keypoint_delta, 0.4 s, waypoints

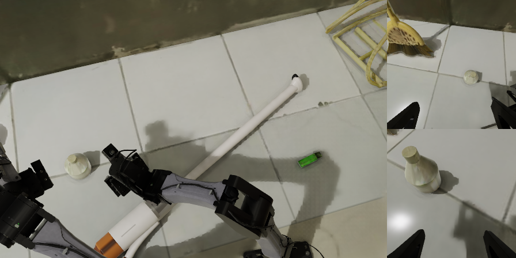R -226 1109 394, -55 68 50, 69 3 72, 75. L -400 835 283, -35 67 65, 88 0 47, 92. Camera 1204, 0 90 43, 100 0 0

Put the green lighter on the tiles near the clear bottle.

R614472498548499587589508501 L500500500
